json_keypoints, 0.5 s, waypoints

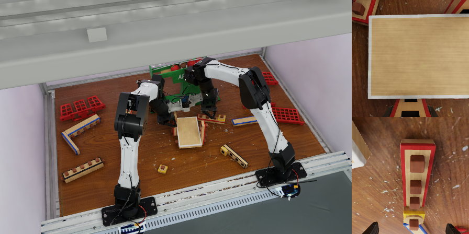R 351 -137 68, -12 -25 -96, 90 -43 0, 71. L 324 50 74, -9 -50 -86, -99 17 0, 31. Camera -598 311 1164, 65 -19 -74, -27 -96 1
{"right": {"points": [365.7, -107.5, 183.3, 310.4, -117.9, 68.0, 392.4, -156.6, 67.8]}, "left": {"points": [335.0, 110.4, 177.4, 299.3, 54.7, 74.0, 349.7, 45.9, 74.0]}}

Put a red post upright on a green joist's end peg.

{"right": {"points": [361.0, -121.2, 130.6, 305.9, -131.2, 14.9, 388.9, -170.8, 15.4]}, "left": {"points": [334.8, 110.2, 177.4, 314.5, 51.9, 74.0, 334.3, 48.5, 74.0]}}
